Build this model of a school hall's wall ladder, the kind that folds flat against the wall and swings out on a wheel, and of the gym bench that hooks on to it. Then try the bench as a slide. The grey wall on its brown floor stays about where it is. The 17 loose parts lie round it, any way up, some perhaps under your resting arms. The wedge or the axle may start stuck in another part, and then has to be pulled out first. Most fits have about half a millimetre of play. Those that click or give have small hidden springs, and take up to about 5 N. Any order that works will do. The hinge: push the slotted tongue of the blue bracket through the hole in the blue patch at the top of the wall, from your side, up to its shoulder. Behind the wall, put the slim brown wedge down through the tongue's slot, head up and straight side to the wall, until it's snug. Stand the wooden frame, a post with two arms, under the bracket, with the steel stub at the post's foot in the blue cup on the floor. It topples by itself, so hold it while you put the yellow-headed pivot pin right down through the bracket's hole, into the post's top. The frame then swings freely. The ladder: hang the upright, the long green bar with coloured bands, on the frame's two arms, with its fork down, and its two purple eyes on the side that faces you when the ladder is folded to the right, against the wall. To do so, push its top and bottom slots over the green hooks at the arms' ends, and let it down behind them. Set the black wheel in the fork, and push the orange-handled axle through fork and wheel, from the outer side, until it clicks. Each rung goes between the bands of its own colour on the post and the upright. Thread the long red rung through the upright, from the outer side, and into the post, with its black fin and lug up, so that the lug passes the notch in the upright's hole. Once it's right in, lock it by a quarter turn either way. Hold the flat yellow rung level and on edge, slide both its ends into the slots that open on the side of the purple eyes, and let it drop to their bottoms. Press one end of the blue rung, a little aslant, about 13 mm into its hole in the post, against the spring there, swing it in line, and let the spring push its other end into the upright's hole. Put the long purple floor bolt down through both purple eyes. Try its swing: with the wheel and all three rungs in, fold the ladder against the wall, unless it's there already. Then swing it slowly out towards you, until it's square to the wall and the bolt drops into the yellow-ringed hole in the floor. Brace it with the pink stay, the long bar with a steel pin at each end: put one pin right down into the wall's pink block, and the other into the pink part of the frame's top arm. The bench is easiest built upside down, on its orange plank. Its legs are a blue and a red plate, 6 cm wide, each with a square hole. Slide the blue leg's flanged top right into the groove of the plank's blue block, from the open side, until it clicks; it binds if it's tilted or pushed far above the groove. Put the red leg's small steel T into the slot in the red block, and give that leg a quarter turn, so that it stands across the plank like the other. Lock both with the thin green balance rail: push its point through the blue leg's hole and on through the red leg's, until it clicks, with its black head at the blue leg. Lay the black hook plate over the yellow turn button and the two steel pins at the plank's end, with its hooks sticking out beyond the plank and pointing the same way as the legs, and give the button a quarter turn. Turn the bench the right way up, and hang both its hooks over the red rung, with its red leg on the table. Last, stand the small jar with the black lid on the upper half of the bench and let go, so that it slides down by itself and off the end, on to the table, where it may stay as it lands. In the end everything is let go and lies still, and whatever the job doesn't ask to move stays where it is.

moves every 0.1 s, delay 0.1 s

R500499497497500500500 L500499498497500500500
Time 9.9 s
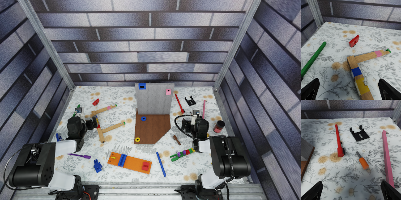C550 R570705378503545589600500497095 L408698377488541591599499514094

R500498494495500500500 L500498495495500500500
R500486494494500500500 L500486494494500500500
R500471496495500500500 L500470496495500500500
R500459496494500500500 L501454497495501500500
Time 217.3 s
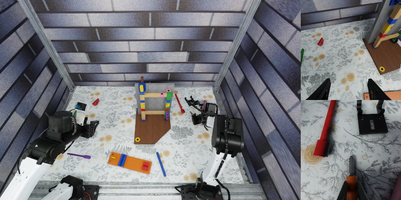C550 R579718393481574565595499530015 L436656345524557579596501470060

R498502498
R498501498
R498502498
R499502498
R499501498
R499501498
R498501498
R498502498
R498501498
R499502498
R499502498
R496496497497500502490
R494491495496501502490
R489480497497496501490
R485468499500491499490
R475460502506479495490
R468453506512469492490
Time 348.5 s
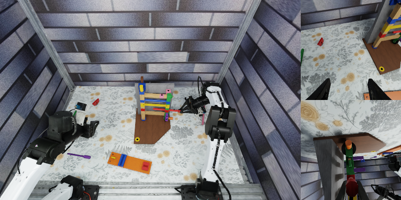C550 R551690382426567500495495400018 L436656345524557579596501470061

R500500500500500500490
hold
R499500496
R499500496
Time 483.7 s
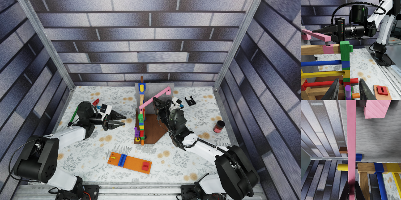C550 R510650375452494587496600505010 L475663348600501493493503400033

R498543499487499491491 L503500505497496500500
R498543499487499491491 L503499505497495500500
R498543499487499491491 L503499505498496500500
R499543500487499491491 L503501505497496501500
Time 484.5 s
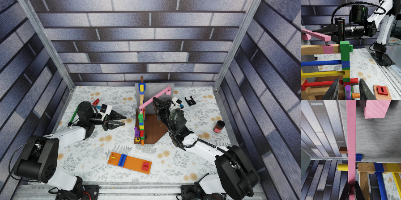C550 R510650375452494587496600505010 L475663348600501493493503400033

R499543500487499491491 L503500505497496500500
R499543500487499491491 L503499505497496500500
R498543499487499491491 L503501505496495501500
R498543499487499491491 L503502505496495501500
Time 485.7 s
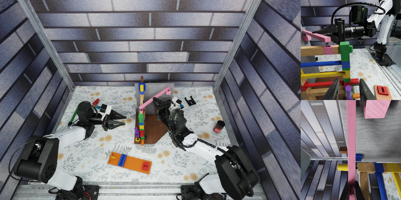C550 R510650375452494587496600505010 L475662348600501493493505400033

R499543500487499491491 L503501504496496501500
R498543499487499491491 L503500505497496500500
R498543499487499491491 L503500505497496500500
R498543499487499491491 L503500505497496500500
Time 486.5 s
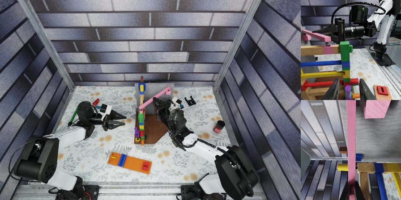C550 R510650375452494587496600505010 L475663348600501493493504400033

R498543499487499491491 L503501505497496501500
R498543499487499491491 L503500505497496500500
R499543500487499491491 L503499505497495500500
R499543500487499491491 L503499505497495500500
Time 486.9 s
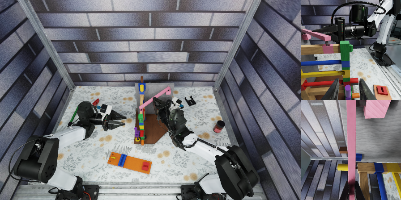C550 R510650375452494587496600505010 L475663348600501493493504400033

R498543499487499491491 L503501505497496501500
R498543499487499491491 L503502504496496501500
R498543499487499491491 L503502504496496501500
R499543500487499491491 L503501504497496501500
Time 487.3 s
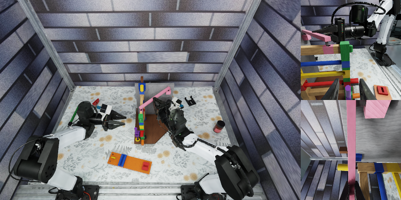C550 R510650375452494587496600505010 L475663348600501493493504400033

R499543500487499491491 L503500504497496500500
R499543499487499491491 L503500504497496500500
R498543499487499491491 L503500504497496500500
R498543499487499491491 L503501504496496501500
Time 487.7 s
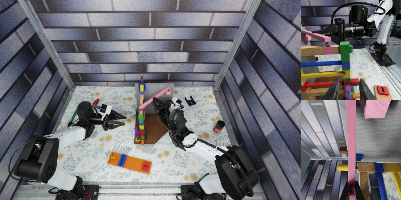C550 R510650375452494587496600505009 L475662348600501493493505400033

R498543499487499491491 L503502504496496501500
R499543500487499491491 L503502504496496501500
R499543500487499491491 L503501504496496501500
R498543499487499491491 L503500504497496501500
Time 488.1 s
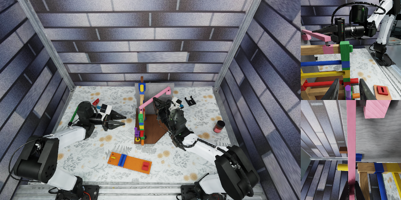C550 R510650375452494587496600505009 L475663348600501493493504400033

R498543499487499491491 L503500505497496500500
R498543499487499491491 L503499505497496500500
R499543500487499491491 L503499505498496500500
R499538499488499492491 L503501505497496501500
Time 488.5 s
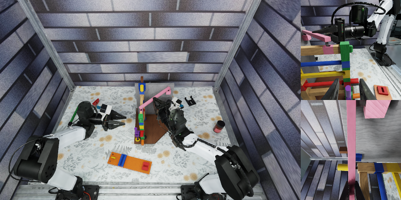C550 R510650375452494587496600505009 L475662348600501493493505400033

R499534498489499492491 L503501505496495501500
R499530498490499493491 L503502505496495501500
R499526497491499494491 L503500505497496501500
R499521497491499494491 L503500504497496500500
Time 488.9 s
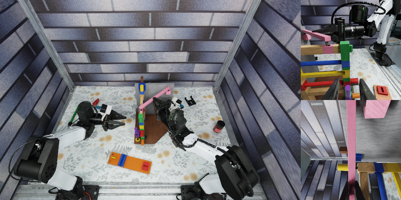C550 R510650375452494587496600505009 L475663348600501493493504400033

R499517496492498495491 L503500504497496500500
R500517497492499495491 L503499504497496500500
R500514497494499496491 L503501504496496501500
R499510497495499497491 L503502504496496501500
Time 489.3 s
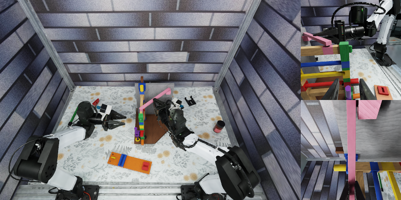C550 R510653375451499587500600501010 L475662348600501493493505400033

R500507497496499499491 L503502504496496501500
R500507498496499499491 L503501504497496501500
R500507498496499499491 L503500504497496500500
R500506497496499499491 L503500504497496500500
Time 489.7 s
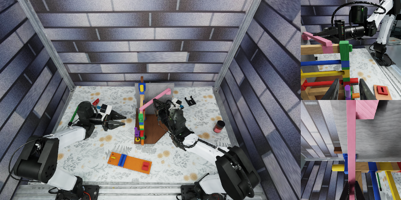C550 R510653375451499587500600501010 L475663348600501493493504400033

R499506497496499499491 L503500505497496500500
R499506497496499499491 L503501504496496501500
R500507497496499499491 L503502504496496501500
R500507498496499499491 L503502504495496501500
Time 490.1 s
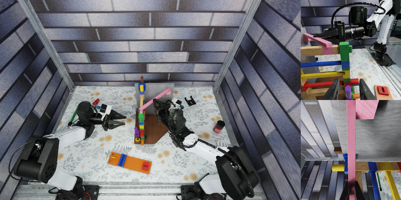C550 R510653375451499587500600501010 L475663348600501493493504400033

R500507498496499499491 L503501505496496501500
R500506497496499499491 L503501505497496501500
R499506497496499499491 L503500505497496500500
R499506497496499499491 L503500505497495500500
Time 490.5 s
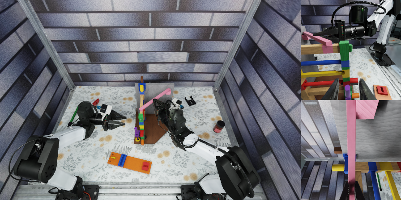C550 R510653375451499587500600501010 L475663348600501493493503400033

R500506497496499499491 L503499505497496500500
R500507498496499499491 L503501505496496501500
R500506498496499499491 L503502504496496501500
R500506497496499499491 L503502504496496501500
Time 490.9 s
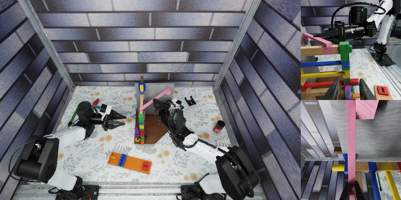C550 R510653375451499587500600501010 L475663348600501493493504400033

R500506497496499499491 L503501505497496501500
R499507497496499499491 L503500505497496500500
R500507497496499499491 L503500505497496500500
R500506497496499499491 L503500505497496500500
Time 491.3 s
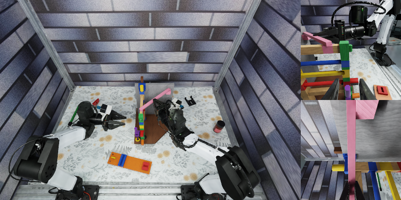C550 R510653375451499587500600501010 L475662348600501493493505400033

R500506498496499499491 L503501505496495501500
R500506497496499499491 L503502505496495501500
R500506497496499499491 L503502504495496501500
R499506497496499499491 L503501504496496501500
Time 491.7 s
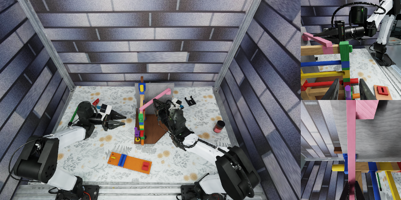C550 R510653375451499587500600501010 L475663348600501493493504400033

R500507497496499499491 L503501504497496501500
R500506497496499499491 L503501504497496500500
R500506498496499499491 L503500504497496500500
R500507497496499499491 L503500504498496500500
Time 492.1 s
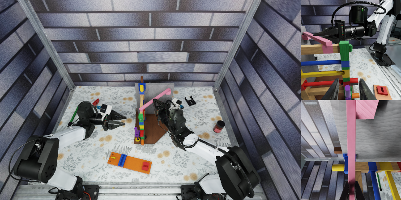C550 R510653375451499587500600501010 L475662348600501493493504400033

R499507497496499499491 L503501504496496501500
R499506497496499499491 L503502504496496501500
R500506497496499499491 L503502504496496501500
R500506498496499499491 L503501504497496501500
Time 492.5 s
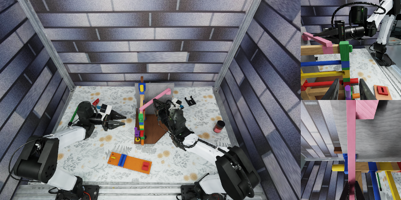C550 R510653375451499587500600501010 L475663348600501493493504400033

R500506498496499499491 L503500504497496501500
R500506497496499499491 L503500505497496500500
R499506497496499499491 L503499505497496500500
R499506497496499499491 L503499505497496500500
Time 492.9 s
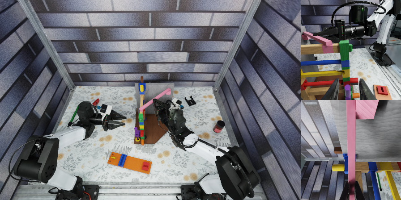C550 R510653375451499587500600501010 L475663348600501493493504400033

R500506498496499499491 L503501505496496501500
R500506498496499499491 L503501505496495501500
R500506498496499499491 L503502505496496501500
R499506497496499499491 L503501505497496501500
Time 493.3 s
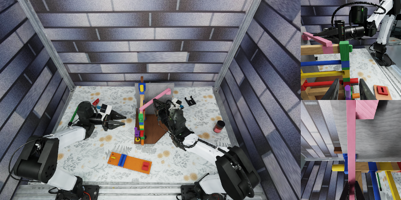C550 R510653375451499587500600501010 L475663348600501493493503400033

R499506497496499499491 L503500504497496500500
R499506497496499499491 L503500505497496500500
R500507498496499499491 L503499505497496500500
R500507498496499499491 L503501505496496501500
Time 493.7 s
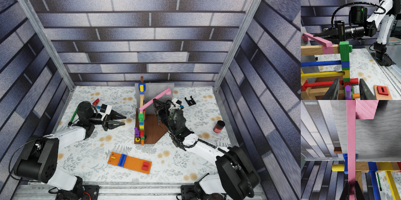C550 R510653375451499587500600501009 L475662348600501493493505400033

R500506498496499499491 L503502505496496501500
R500506498496499499491 L503502505496496501500
R500506498496499499491 L503501505497495501500
R499506498496499499492 L503500505497495501500
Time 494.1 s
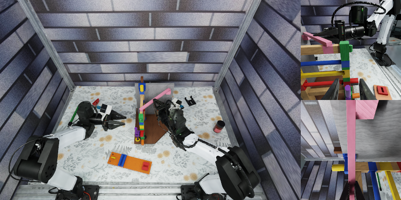C550 R510653375451499587500600501009 L475663348600501493493504400033

R499506497496499499492 L503500505497496500500
R499506498496499499492 L503499504497496500500
R500506498496499499492 L503499504497496500500
R500506498497499499492 L503501504496496501500
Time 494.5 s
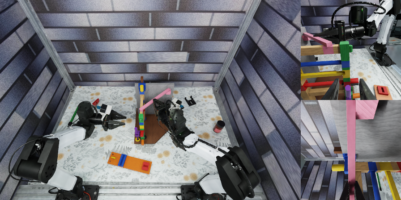C550 R510653375451499587500600501009 L475662348600501493493505400033

R500506498497499499492 L503501504496496501500
R499506498497499499492 L503502504496496501500
R499506498496499499492 L503500504497496500500
R499506498496499499492 L503500504497496500500
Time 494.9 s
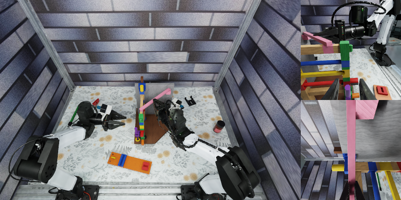C550 R510653375451499587500600501009 L475663348600501493493503400033

R500506498497499499492 L503500504497496500500
R500506498497499499492 L503501504496496501500
R500506498497499499492 L503502504496496501500
R499506498497499499492 L503502504496496501500
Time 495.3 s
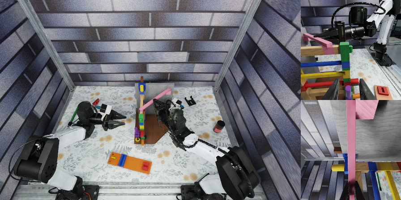C550 R510653375451499587500600501009 L475663348600501493493504400033

R499506498496499499492 L503501504497496501500
R499506498497499499492 L503501505497496501500
R500506498497499499492 L503500505497496500500
R500506498497499499492 L503499505497496500500
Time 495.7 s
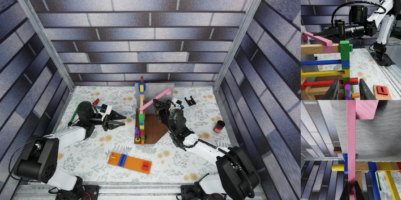C550 R510653375451499587500600501009 L475663348600501493493503400033

R499506498497499499492 L503499505497496500500
R499506498497499499492 L503501505496496501500
R499506498497499499492 L503502505496496501500
R500506498497499499492 L503502505496496501500
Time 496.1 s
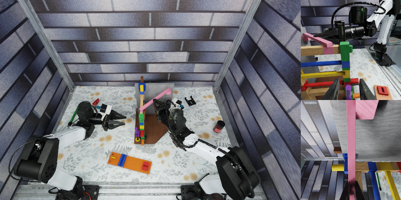C550 R510653375451499587500600501009 L475663348600501493493504400033

R499506498497499499492 L503501505497495501500
R499506498497499499492 L503500505497496500500
R499506498497499499492 L503500505497496500500
R500506498497499499492 L503500504497496500500
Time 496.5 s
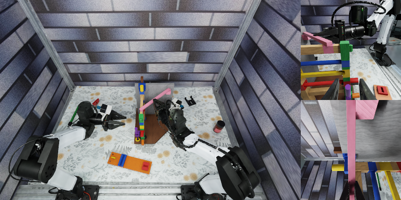C550 R510653375451499587500600501009 L475662348600501493493504400033

R500506498497499499492 L503501504496496501500
R499506498497499499492 L503502505496496501500
R499506498497500499492 L503502505496496501500
R500506499497500499492 L503501505497496501500
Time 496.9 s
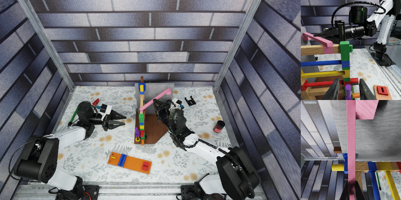C550 R510653375451500587500600501009 L475663348600501493493504400033

R500506499497500499492 L503500505497496501500
R500506499497500499492 L503500505497496500500
R500506499497500499492 L503499505497495500500
R500506499497500499492 L503499505497495500500
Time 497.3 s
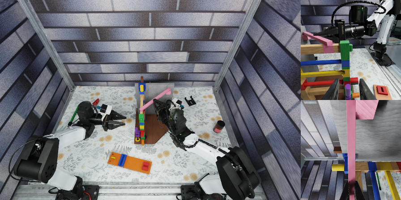C550 R510653375451500587500600501009 L475663348600501493493504400033

R500498500500501501540 L499503508496495501506
R501489502504501503540 L495505512496494502506
R501486502505501503540 L489510523493489503500
R501479502508501505540 L485513533490484504500
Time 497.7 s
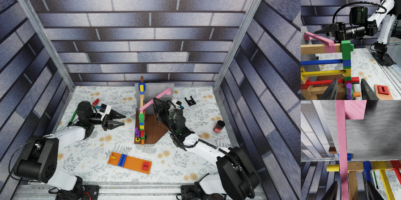C550 R510656374451504587502600497053 L473663350600502496496504400038

R500481502507501504534 L479519544486479505500
R500484502506501504515 L475526553483475507500
R500486502506501503500 L468532560481472508500
R500487502506501503500 L464536562481471510500
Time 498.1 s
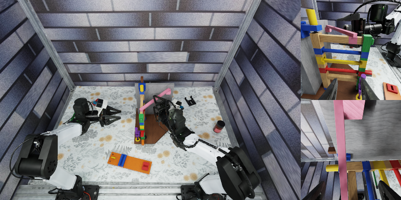C550 R510656374451505587502600496087 L465667364599506515516495401038

R503487496505501503500 L460540561480471512500
R507486489505501503500 L457542559480471514500
R512485481505501502500 L455546554479472516500
R515478474506501503500 L452549551478473517500
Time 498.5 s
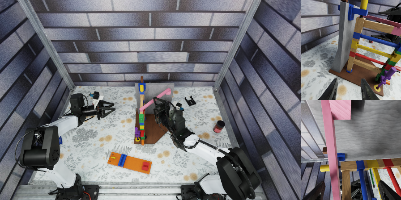C550 R512661372451510587505600492087 L451675382590520539542485411038

R520482474504501498500 L450552546477475520500
R525494477501502492500 L448554543476476522500
R532511488496503483500 L447554537475478525500
R538525498493503476500 L446555532474480528500
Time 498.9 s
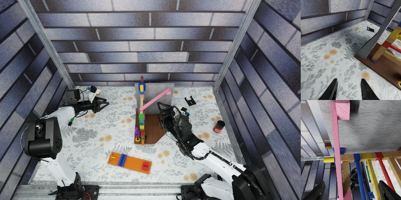C550 R519660363452516586511599488087 L435685399574542553564481425038

R543530509489502471500 L445551527474482529500
R543527514488499468500 L445547522474484530500
R542515519488494467500 L449541516476486529500
R540511522488490467500 L452536511477487528500
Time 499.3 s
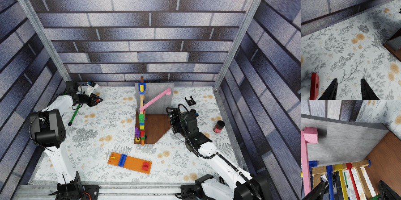C550 R535674367465546582539586468087 L419693412552567554578489438038

R539513524487484467500 L459532506480488524500
R537515524487480467500 L463530505482489522500
R534516528488474469500 L471530504485490517500
R531516530489470470500 L477530506488492513500
